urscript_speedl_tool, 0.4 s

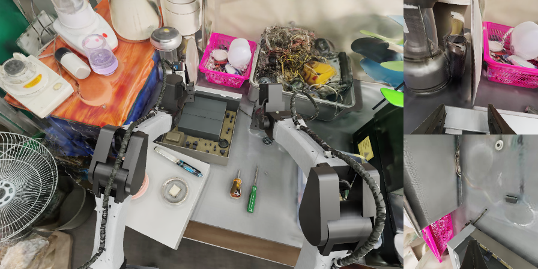R 212 608 448, 10 74 67, -19 67 -72, 1. L -59 599 584, 19 34 92, 98 -13 -15, 51. Camera 699, 0 86 51, 100 -1 0

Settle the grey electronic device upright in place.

speedl(in_tool([-0.018, 0.029, 0.066, 0.00, 0.00, 0.00]), a=5) # right
rq_move(251) # right
speedl(in_tool([0.025, -0.014, -0.129, -0.01, -0.07, 0.03]), a=5) # left
rq_move(113) # left
